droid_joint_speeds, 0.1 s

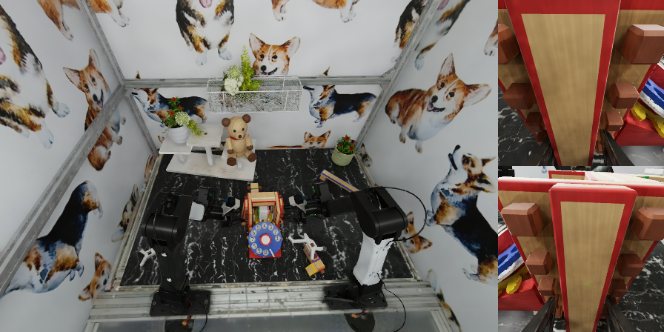R joints 10 111 45 10 -73 -56, 306 -84 69, -1 97 -25, 100 2 4, 47. L joints -11 111 44 11 72 54, 302 85 65, -1 -96 -26, -100 1 1, 42. Camera -130 71 884, 65 -2 -76, -3 -100 0

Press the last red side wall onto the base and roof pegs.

[-0.16, -0.04, 0.19, -0.83, -0.11, -0.60, 0.48, 0.16, -0.05, 0.09, -0.55, 0.08, 0.43, 0.55]
